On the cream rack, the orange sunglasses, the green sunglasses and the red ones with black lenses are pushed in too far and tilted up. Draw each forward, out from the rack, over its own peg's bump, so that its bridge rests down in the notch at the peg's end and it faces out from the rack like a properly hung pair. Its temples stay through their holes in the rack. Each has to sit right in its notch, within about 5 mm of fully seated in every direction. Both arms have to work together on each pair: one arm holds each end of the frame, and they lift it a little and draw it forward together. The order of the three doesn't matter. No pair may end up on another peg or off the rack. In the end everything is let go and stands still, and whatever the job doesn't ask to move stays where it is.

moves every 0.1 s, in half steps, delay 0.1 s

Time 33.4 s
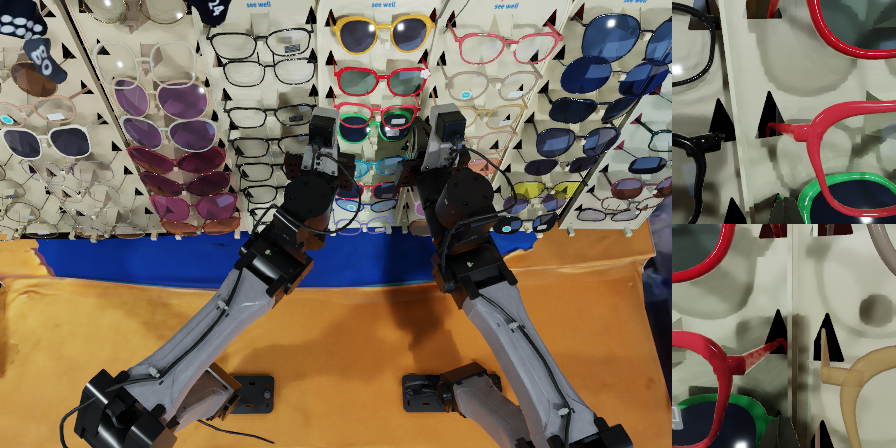C570 R533639342482505598598504518000 L500639341520504598598502480000

R430498465507460498500 L567486461504534501500
R429502466505460497500 L567488461504534501500
R429504466505462497500 L567490461504534501500
R429506466504462496500 L567492461503534503500
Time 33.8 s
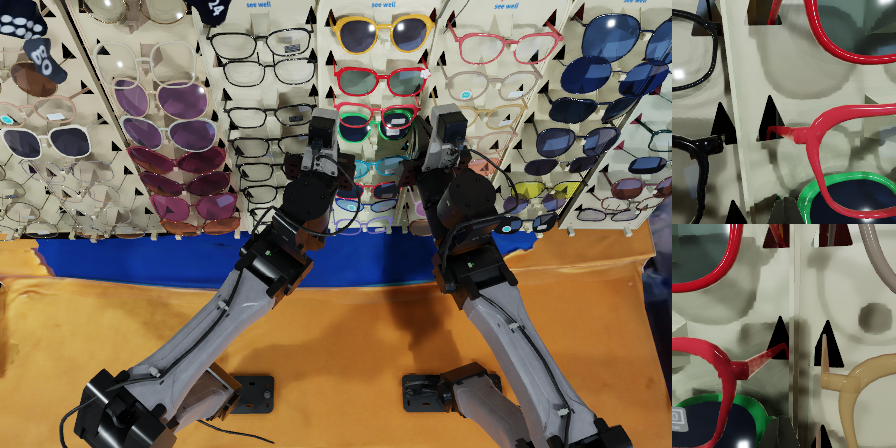C570 R533638341481503598598503519000 L500639341520502598598502480000

R429508466503462497500 L567492461501534501500
R429510466503462497500 L567494461501534501500
R429510466503462497500 L567494461501534501500
R427504462507458495500 L568488459506534502500
R422498458512456495500 L568480456511534502500
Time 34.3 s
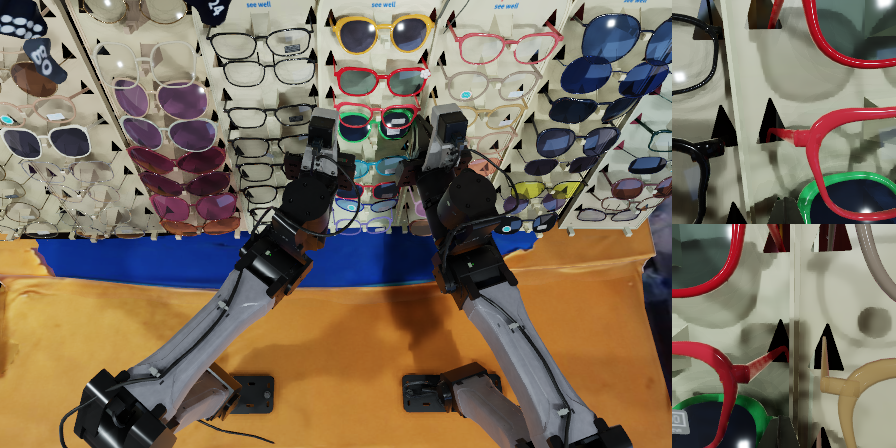C570 R533637341481502598598503519000 L500638341520502598598502480000

R422498452515450495500 L568480453513534503500
R425500449517444496500 L566480449516534503500
R423502448515450495500 L568482448516534503500
R423504448515458495500 L568482448516534503500
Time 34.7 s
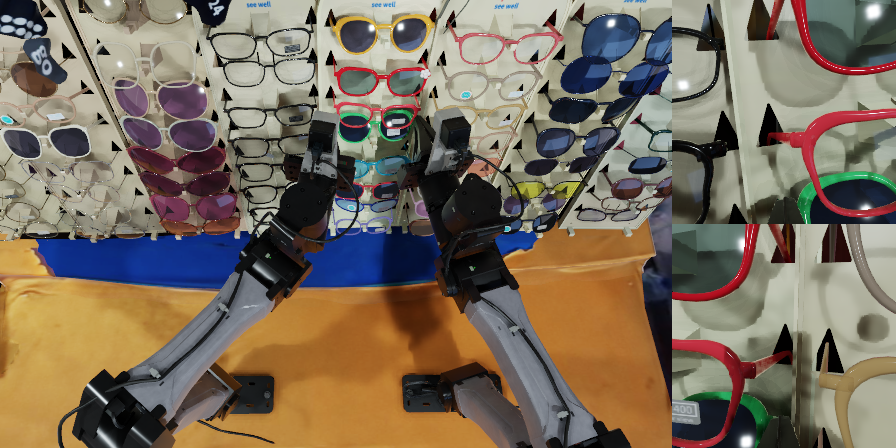C570 R533636340477497597597503523000 L500637340520498598598503480000

R425506446515462495500 L568484448516534503500
R425508446515462495500 L566486446514534502500
R425512446514462494500 L566490446514534502500
R425512449514462494500 L568490448516534503500
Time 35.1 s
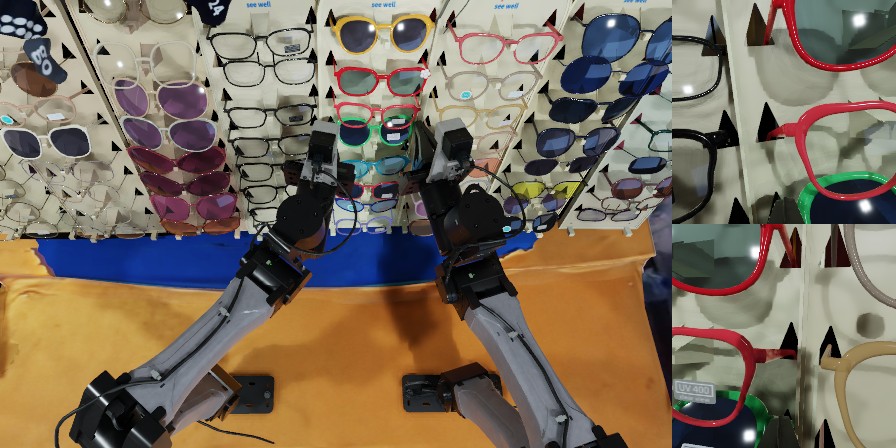C570 R533636338476492597597502525000 L500637338520493598598505480000

R425516452511464491500 L569496449512534505500
R424522454508464491500 L569500452509534508500
R424526454505464491500 L569504452506534508500
R425526455504464490500 L571506453503534508500
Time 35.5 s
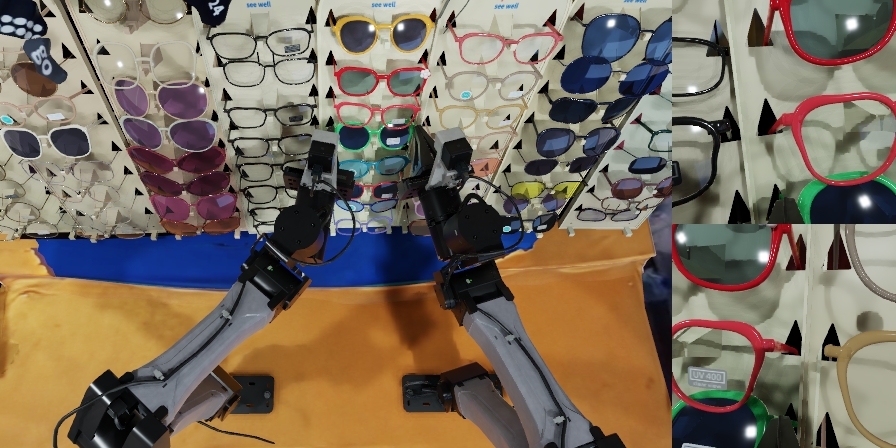C570 R533637336475487596597501525000 L499637336520489597598506480000

R427524459502464491500 L572504455503534508500
R425522461501464490500 L573502457502536507500
R426522463501464490500 L571502459502536507500
R426522463499464492500 L571502459502536507500
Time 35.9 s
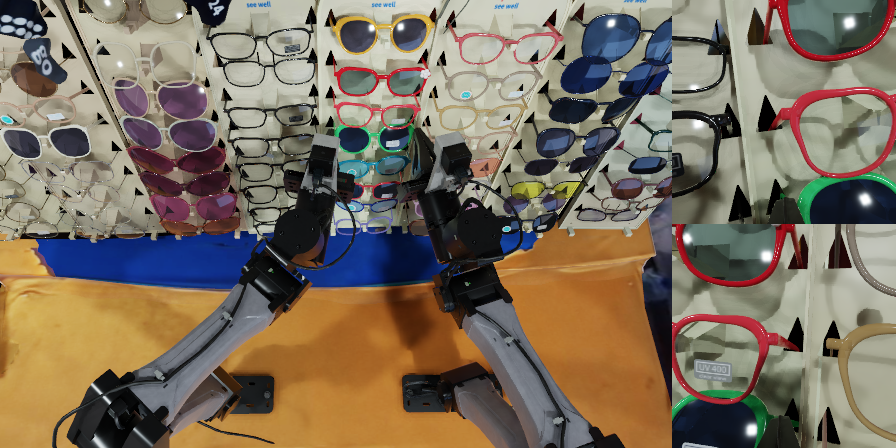C570 R533637335475486596597500525000 L499638336520488597598507481000

R426522463499464492500 L573502460502536507500
R426524463499464492500 L573502460502536507500
R426524463498464490500 L573504460502536507500
R426524463498464490500 L573504460501536508500
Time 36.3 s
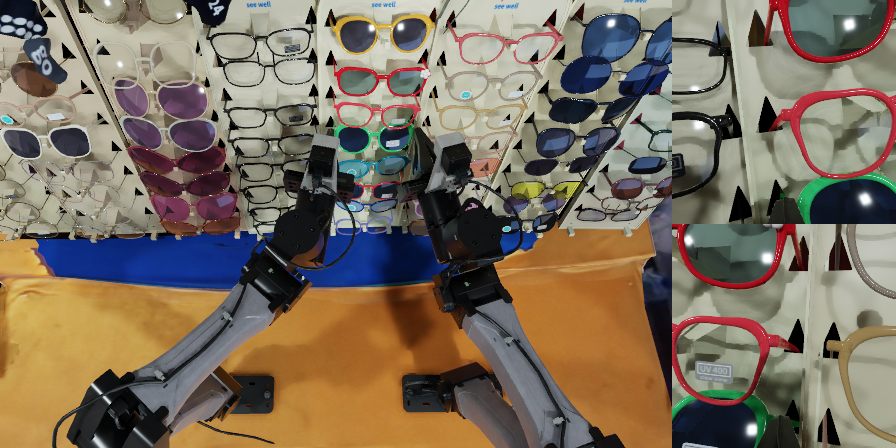C570 R533637335475486596597500525000 L499637336520487597598506481000

R426526463498464490500 L573504460501536508500
R426524463498464490500 L573504460501536508500
R426530463498464490500 L573504460501536508500
R426536463495464490500 L573504460501536508500
R443534471495472490500 L559500467500528506500
R459532477497482492500 L544496472502522504500
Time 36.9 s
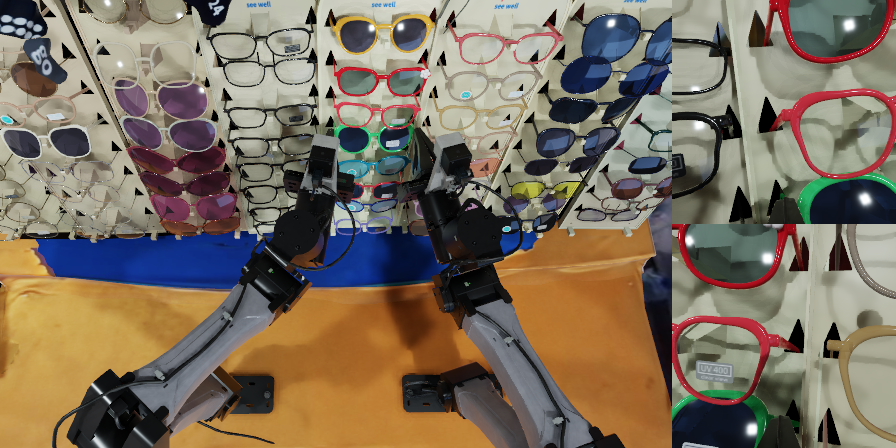C570 R533637335475486596597500525000 L499637336520487597598507481000

R476530484495490493500 L530492478503516503500
R492528491495498493500 L517490483501508501500
R508526494496508496500 L502488486503500500500
R524526497496518496500 L485488490501490499500
R524522470500514497500 L488482460504496496500
R516516442504508498500 L490478430505504494500
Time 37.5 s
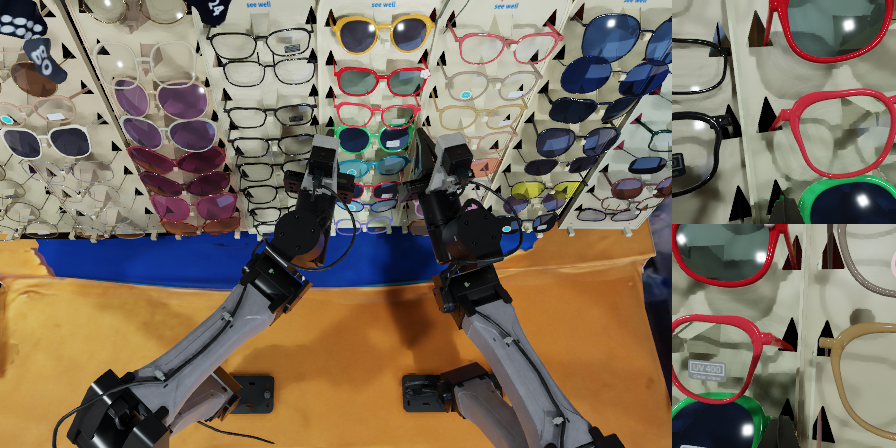C570 R534637335478486597597500522000 L499637335519487597598506482000

R511514440 L491476428507508495500
R504472450500502500500 L494440441502510494500
R502448467490502499500 L499418459496512499500
R499436489474504493500 L502414480479510508500
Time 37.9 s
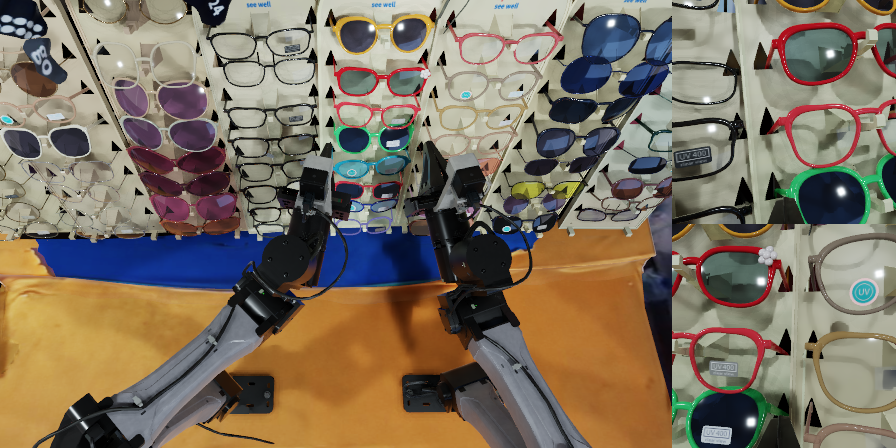C570 R536633328480481596598501521000 L498632327522484596598504478000

R500428500463506491500 L498412493470508516500
R502438513450510487500 L497418503459508522500
R500464527435512483500 L498438511449506527500
R500490540429512480500 L505466528442504532500
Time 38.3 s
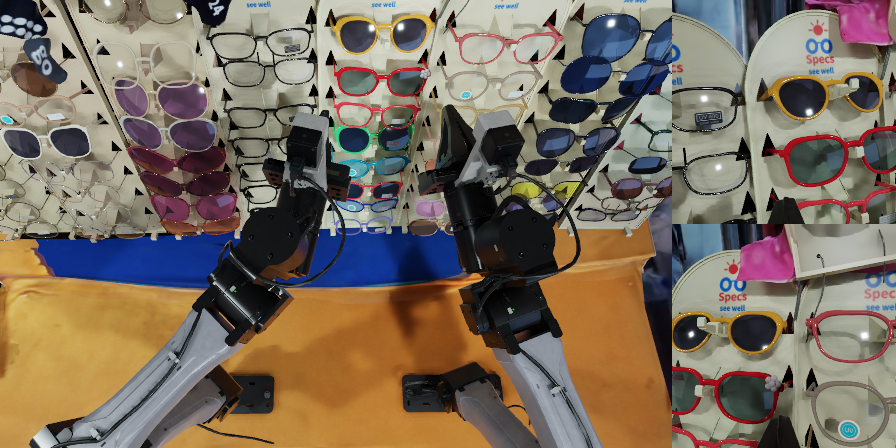C570 R536606327482484597598502519000 L497608326524487596597503476000

R501504544426512477500 L508492536438502533500
R501524544447512485500 L505520542452500521500
R503536545465512491500 L501532544468498509500
R503560527474510493500 L499548523476500506500
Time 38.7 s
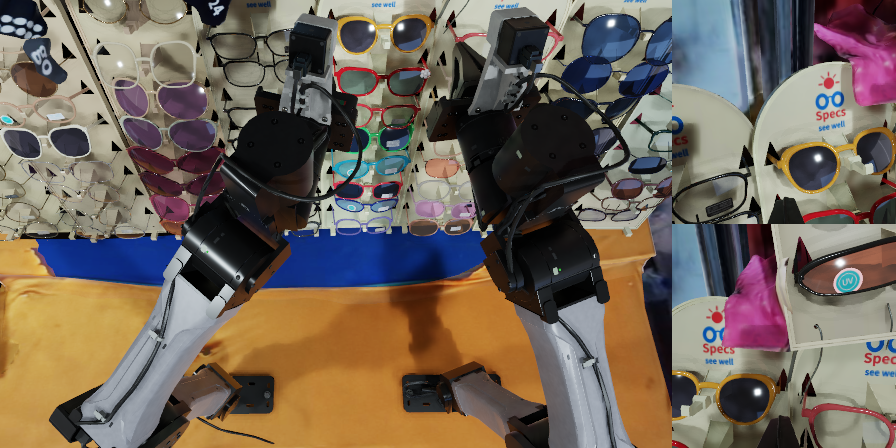C570 R536593335486503599599501514000 L498595334522504597597506477000

R504548514481508494500 L501532508485502502500
R506530500488506495500 L502516494490504499500
R507520495491506498500 L499504489494504498500
R505518494493504496500 L499502489496502499500
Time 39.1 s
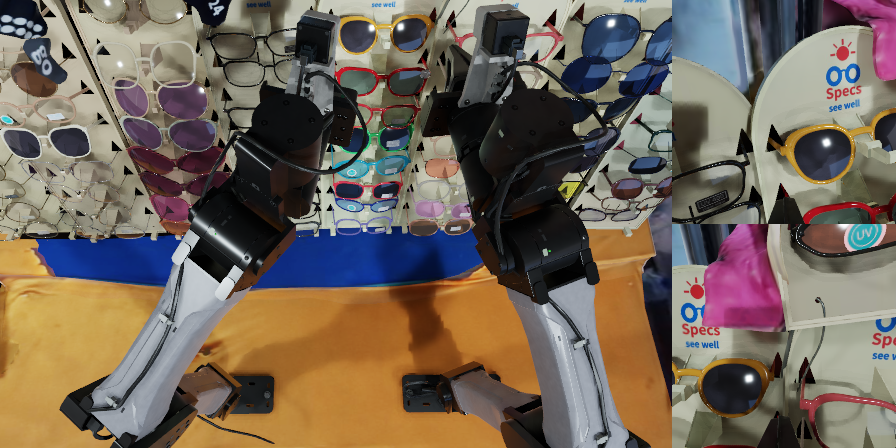C570 R536598339488509599599500512000 L498600338522511597597506478000

R504518496493504496500 L498502490
R504518496493504496500 L498502490
R504518496493504496500 L498502490
R502518494493504496500 L498502490
R502518494493502496500 L498502490
R502518494493502496500 L498502490
R502518494493502496500 L498502490
R502518494493502496500 L498502490
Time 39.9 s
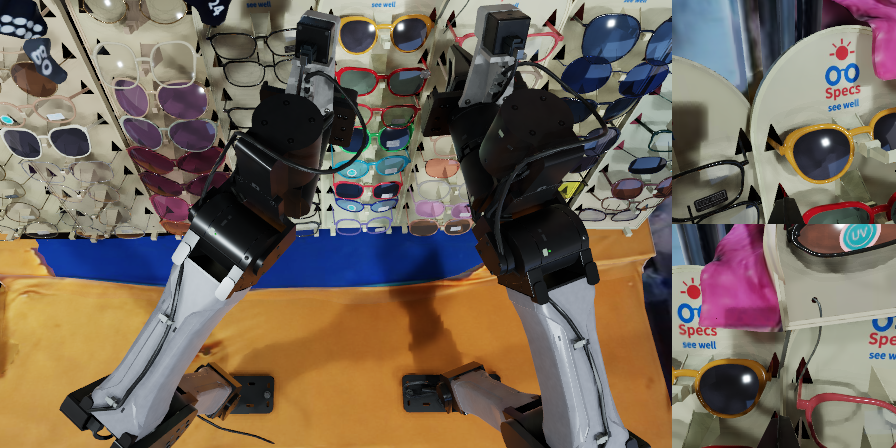C570 R536598339489509599599500511000 L498600338522511597597506478000

R502518494493502496500 L498500490
R501518496491502498500 L498496490
R501516496494502498500 L499494492
R501512496 L499492492
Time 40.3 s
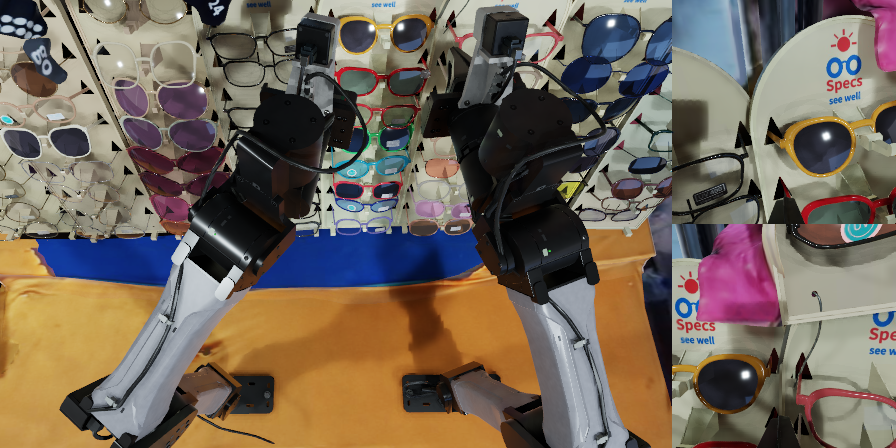C570 R536599338489511599599500511000 L498601337522513597597506478000

R501508496 L499492492
R501508496 L499492492
R501508496 L499492492
R501508496 L499492492
R501508496 L499492492
R498508496 L499492492
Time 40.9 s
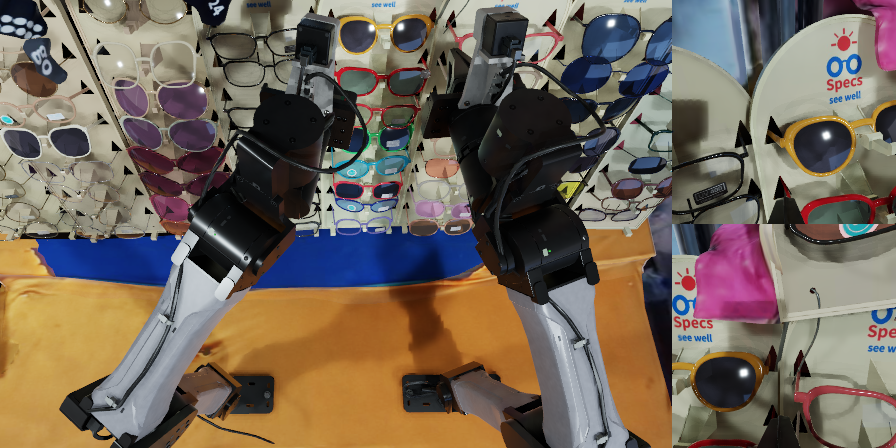C570 R536599338490511599599500510000 L498601337522513597597506478000

R498508496 L499492492
R498508496 L498492493
R499508499 L498492493
R499508499 L497492495
R497516524500502500500 L498502520503498497500
R497522543 L498510541504494496500
R496526558501504501500 L502516555505492497500
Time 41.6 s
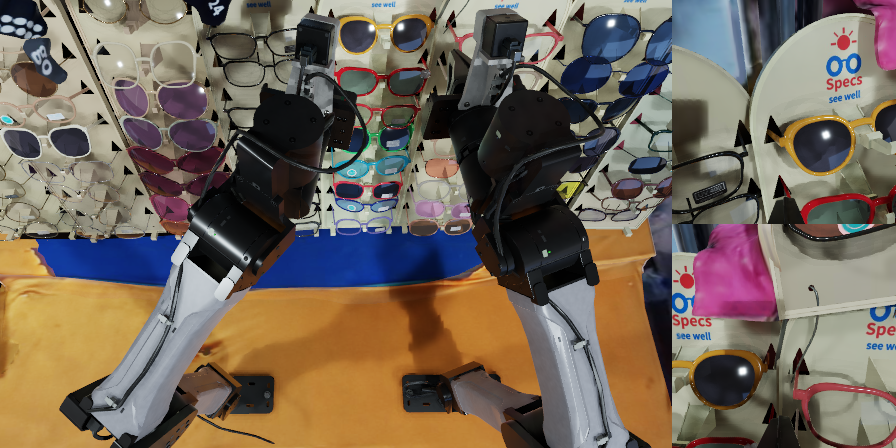C570 R536600338490512599600500510000 L497601337521513597597505478000

R494522564506504502500 L505520561505492497500
R497512561507504504500 L508514560507494495500
R499496552510504504500 L505502552508494494500
R501482544512504505500 L501492544511494494500
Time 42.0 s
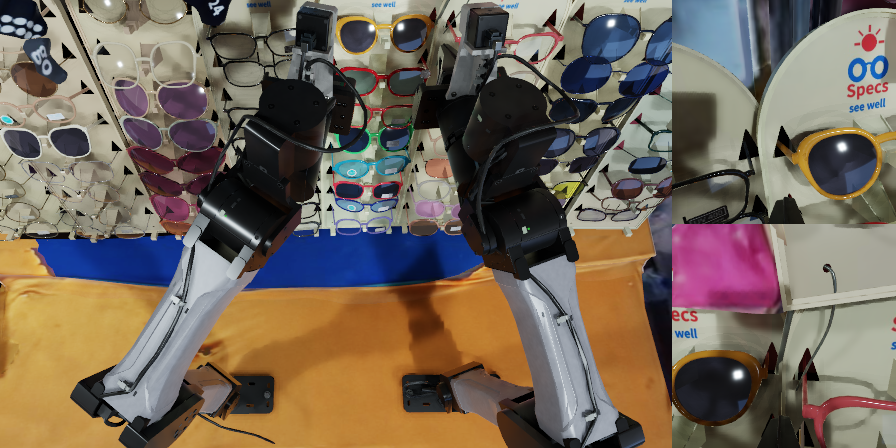C570 R535604345491512599600499509000 L497603344518512598598505481000

R501476538514504505500 L502484537512496492500
R505470534514504505500 L501478533514496491500
R506464529516504506500 L499474531514496491500
R503470527514504505500 L502482528511498494500
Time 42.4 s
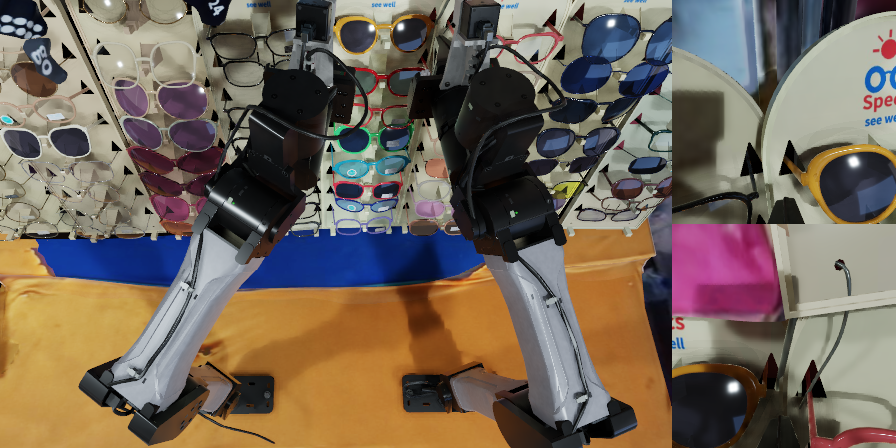C570 R534604349492511599600500508000 L497603347517510598598504483000

R499478523510502504500 L506490524507498495500
R498482520509502502500 L507496522505500497500
R498482520509500502500 L507498519505500497500
R500480516509500502500 L505498518
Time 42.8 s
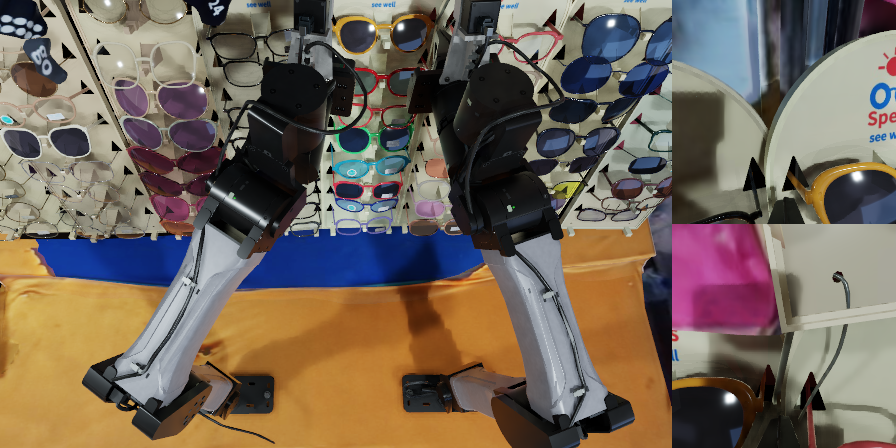C570 R534604350493510599600500507000 L497601349516508598599503484000

R500480516509500502500 L504498517
R498480514507500504500 L504500517
R500480516507500504500 L504500517
R500480516507500504500 L504500517
R498482514509500502500 L504500517
R498484514507500504500 L504500517
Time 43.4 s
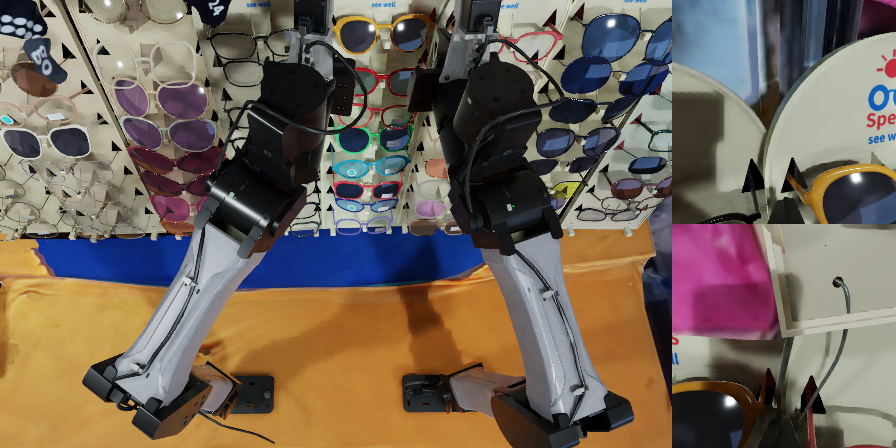C570 R534604350493509599600500507000 L497601349516507598599502483000

R500484516507500504500 L504500517
R501484514507500504500 L504500517
R498484514507500504500 L504500517
R498484514507500504500 L504500517
R498484514507500504500 L504502517
R501484514507500504500 L504504511
R498484514507500504500 L502504507
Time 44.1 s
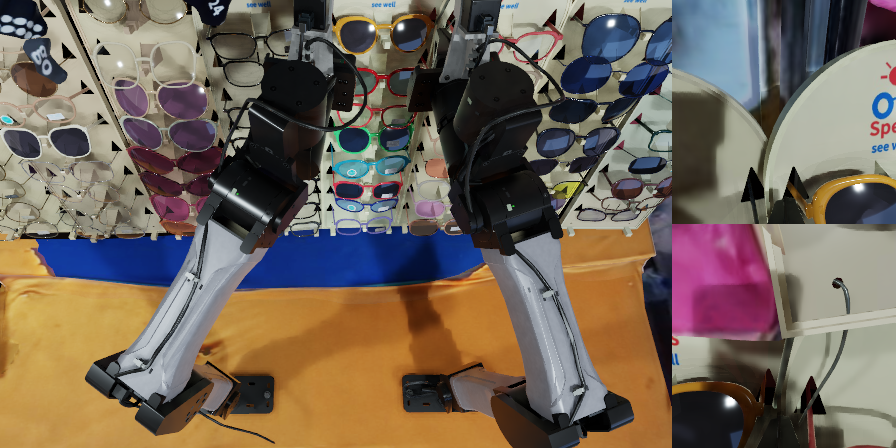C570 R534603351493509599600500507000 L497601350516506599599502484000

R499484513506500502500 L503502503
R501484511506500502500 L501504501
R501484508506500502500 L501504501
R501486508 L500504503
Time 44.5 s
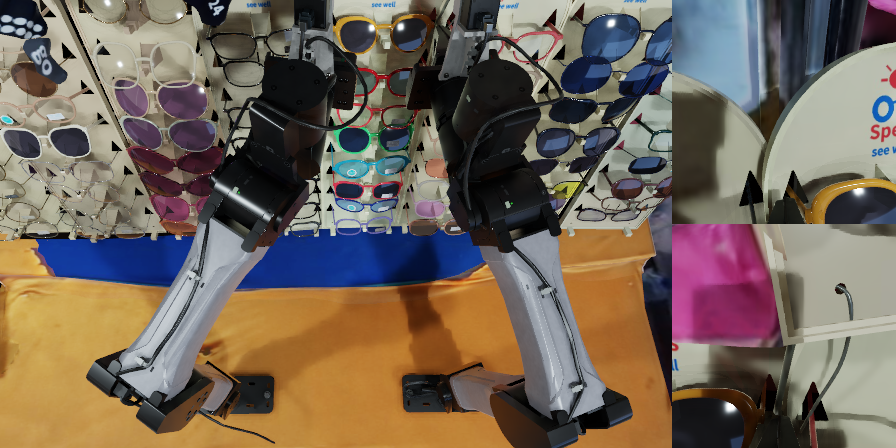C570 R534603351493509599600500507000 L497601351516505599599501484000

R501486508 L500506503
R501486508 L501506501
R501486508 L501506501
R501486508 L501506501
R502488507 L501506501
R502492504 L501506501
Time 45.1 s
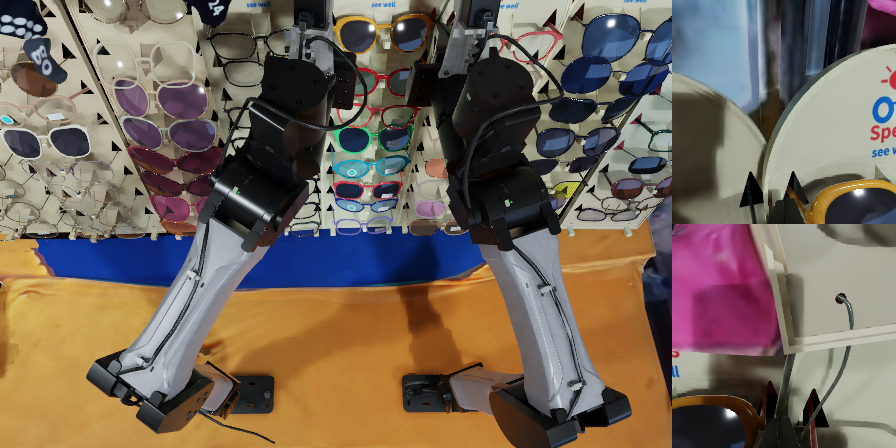C570 R534602352493507599600501507000 L497601351516505599599501484000

R500496503 L501506501
L501506501
L501506501
L501506501
